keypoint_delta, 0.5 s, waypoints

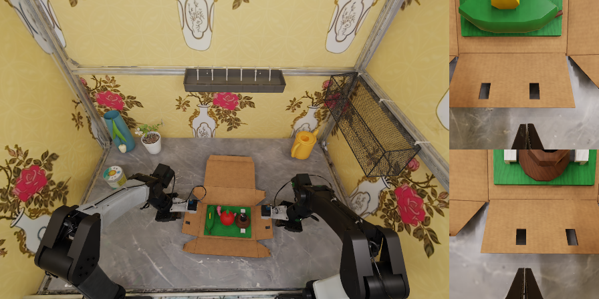R 215 786 321, -35 94 2, 5 0 100, 0. L -166 782 347, 35 94 -1, -7 1 -100, 0. Camera 845, 1 75 66, 100 -1 0

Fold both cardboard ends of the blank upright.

R506502520496499502495499502 L496507518506497498506497498
